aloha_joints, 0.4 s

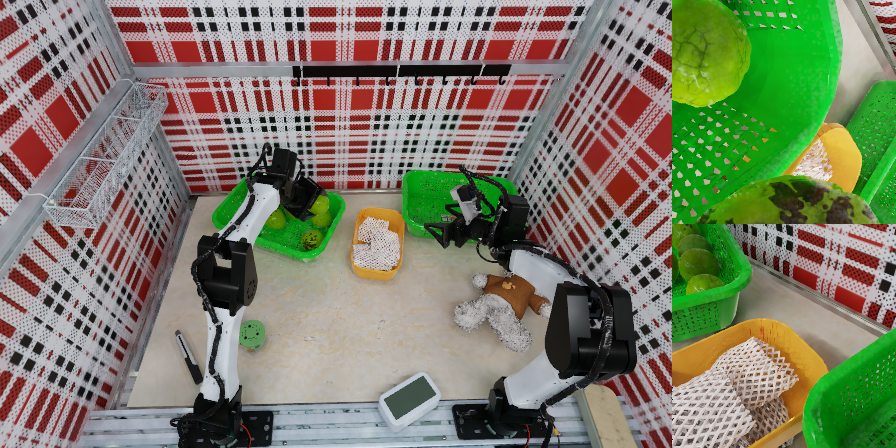R joints -4 91 57 7 -45 -17, 440 -222 208, 69 65 -31, 68 -73 -4, 93. L joints -13 128 121 -45 25 -63, 541 102 164, 44 -54 -72, 48 -54 69, 63. Camera -157 71 883, 65 -2 -76, -3 -100 0
[-0.235, 2.230, 2.104, -0.779, 0.434, -1.093, 0.68, -0.077, 1.580, 0.990, 0.130, -0.784, -0.295, 1.00]

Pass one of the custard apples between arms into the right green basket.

[-0.337, 2.244, 2.142, -0.501, 0.893, -1.069, 0.25, -0.041, 1.932, 1.663, -0.472, -1.258, -0.599, 1.00]
